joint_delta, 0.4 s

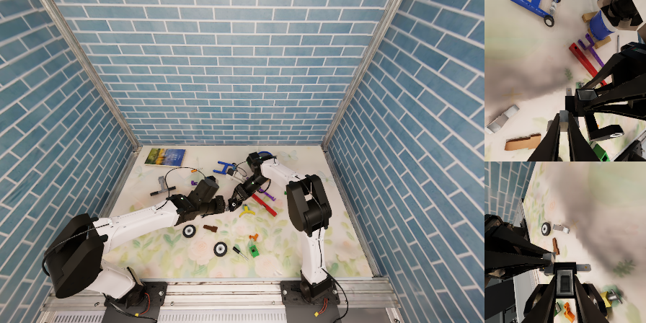R joints 23 122 93 -62 -49 -27, 320 -31 91, -30 69 -65, 64 -36 -68, 25. L joints -44 93 57 -17 -1 -45, 297 17 96, 45 -41 -79, -9 -90 42, 12. Camera -53 -58 801, 64 -1 -77, -1 -100 1

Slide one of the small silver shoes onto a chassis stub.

R500506504495509496475 L501502495502506504488
